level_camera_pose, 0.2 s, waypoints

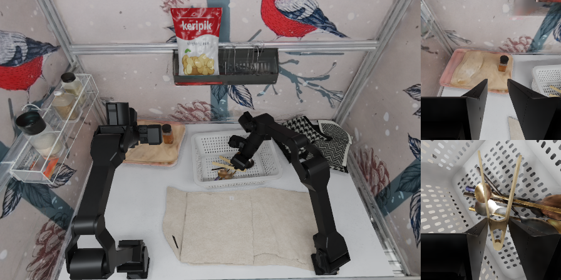R 114 845 577, -38 91 -17, 45 34 83, 25. L -247 606 549, -3 64 77, 100 1 3, 28. Camera 899, 0 76 65, 100 0 0
R528711394462591483545534583025 L438652387497564577600501503028

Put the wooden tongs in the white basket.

R528711394462591484545534583046
